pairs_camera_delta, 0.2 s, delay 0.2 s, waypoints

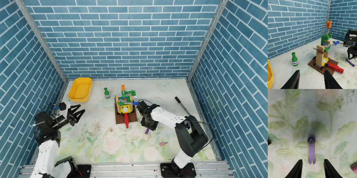R 104 257 905, 6 55 83, 89 34 -29, 40. L -305 114 761, 70 -51 51, 72 53 -46, 44. Camera 914, 0 -64 -77

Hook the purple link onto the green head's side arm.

R: position x=-5 y=+3 z=+11 rotation rx=+0.2 ry=+0.0 rz=+0.0 grip=+1 | L: position x=+0 y=+0 z=+0 rotation rx=-0.1 ry=-0.4 rz=-0.1 grip=+1
